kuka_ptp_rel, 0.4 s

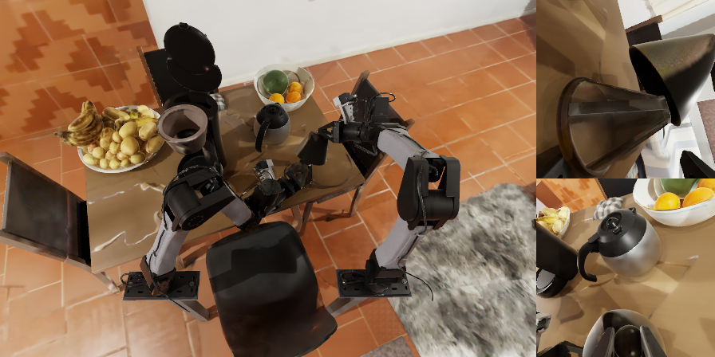R joints 1 100 72 -16 -43 -4, 451 -186 167, 51 70 -50, 53 -71 -45, 22. L joints -56 122 49 58 -15 -71, 330 -91 59, 74 -63 -25, -9 -46 88, 91. Camera -186 19 885, 53 -2 -85, -1 -100 2

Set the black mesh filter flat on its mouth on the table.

R: PTP_REL {A1 -1.59, A2 3.30, A3 1.56, A4 4.18, A5 3.72, A6 -9.29}
R: GRIP(0.0)
L: PTP_REL {A1 -1.08, A2 -0.93, A3 2.34, A4 -10.20, A5 -0.57, A6 9.50}
L: GRIP(91.6)
